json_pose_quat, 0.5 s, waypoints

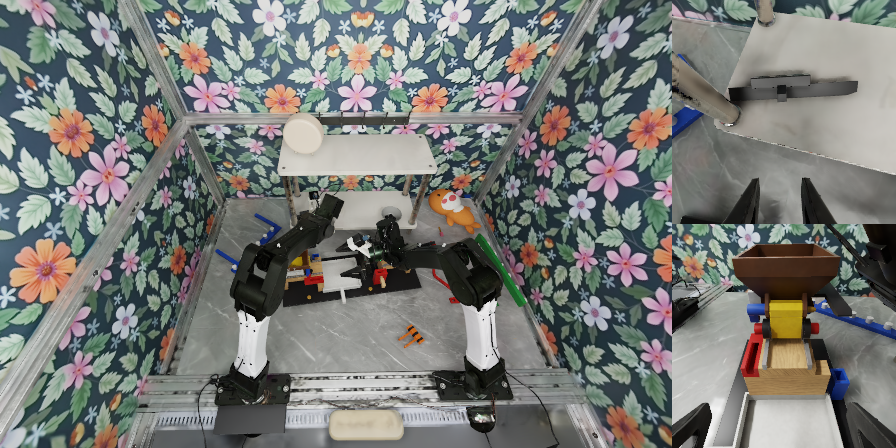R 352 52 115, -13 96 -23, 99 13 -1, 94. L 498 147 135, 67 21 -71, 24 -97 -7, 30. Camera -125 84 908, 63 -1 -78, -2 -100 0
{"right": {"position": [0.352, 0.052, 0.115], "rotation": [0.471, -0.519, -0.587, -0.405], "gripper": 0.094}, "left": {"position": [0.498, 0.147, 0.135], "rotation": [0.077, -0.921, -0.099, -0.370], "gripper": 0.030}}

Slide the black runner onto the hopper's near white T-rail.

{"right": {"gripper": 0.095}, "left": {"position": [0.528, 0.150, 0.129], "rotation": [0.054, -0.914, -0.110, -0.387], "gripper": 0.032}}
